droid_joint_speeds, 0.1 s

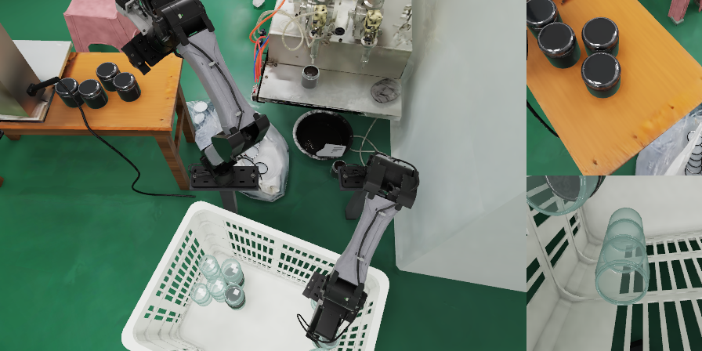R joints 154 127 90 -58 -1 5, -352 -68 306, 8 -6 -100, 51 86 -1, 87. L joints 38 61 104 -89 -9 -10, 139 376 705, 42 55 -72, 79 -61 0, 92. Camera -492 109 1302, 46 0 -89, 0 -100 0

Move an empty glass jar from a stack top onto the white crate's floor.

[0.03, 0.19, -0.17, 0.30, 0.01, 0.04, 0.05, 0.00, 0.00, 0.00, 0.00, 0.00, 0.00, 0.00]
